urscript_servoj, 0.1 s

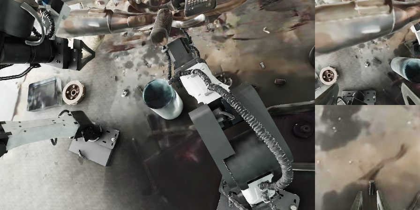R joints 45 108 63 -20 5 21, 307 -3 28, 36 23 -90, 41 -91 -7, 23. L joints -26 65 92 -92 -12 -23, 197 230 315, 46 0 -89, -1 -100 -1, 94. Camera 49 -192 712, 16 37 -92, 33 -90 -30
servoj([0.7860, 1.8901, 1.1059, -0.3536, 0.0895, 0.3618]) # right
rq_move(194) # right
servoj([-0.4582, 1.1403, 1.6083, -1.6004, -0.2040, -0.4022]) # left
rq_move(0) # left

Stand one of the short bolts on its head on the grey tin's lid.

servoj([0.7873, 1.9043, 1.0952, -0.3540, 0.0961, 0.3697]) # right
rq_move(196) # right
